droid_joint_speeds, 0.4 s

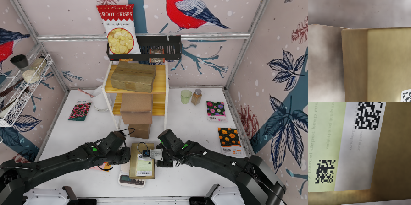R joints 45 75 38 -22 -11 -46, 197 -66 84, 22 49 -84, 97 0 26, 46. L joints -47 74 39 -24 5 -50, 200 69 87, 29 -43 -85, -5 -90 44, 0. Camera -128 -56 876, 65 0 -76, -1 -100 -1

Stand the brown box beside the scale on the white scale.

[0.19, 0.33, -0.03, 0.35, 0.09, 0.09, 0.50, 0.21, -0.04, -0.27, 0.24, 0.03, 0.13, 1.00]
